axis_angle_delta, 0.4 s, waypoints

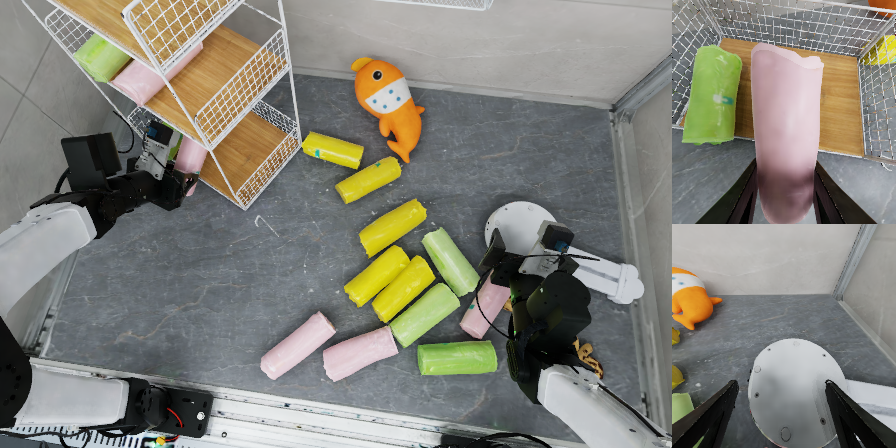R 378 -309 84, 92 -9 -39, -9 -100 1, 88. L 425 348 68, 64 -22 -73, -30 -95 3, 45. Camera 150 -3 723, 31 5 -95, 15 -99 0

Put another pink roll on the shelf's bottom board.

right position: 0.0 0.0 0.0
left position: 4.7 -0.7 -2.2; rotation: 0.23 -0.97 0.08 3.0; gripper: 4.1
